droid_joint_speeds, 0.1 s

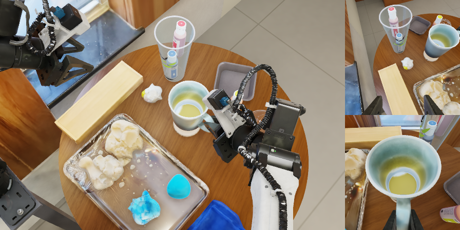R joints 27 127 99 -27 -45 -46, 422 40 119, 4 81 -58, 100 -4 2, 16. L joints 8 58 55 -40 22 20, 301 291 242, 72 -27 -64, -35 -94 0, 49. Camera 140 -116 851, 29 29 -91, 70 -72 0

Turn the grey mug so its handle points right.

[0.01, 0.04, -0.06, 0.11, 0.00, 0.01, 1.00, 0.00, 0.00, 0.00, 0.00, 0.00, 0.00, 0.47]
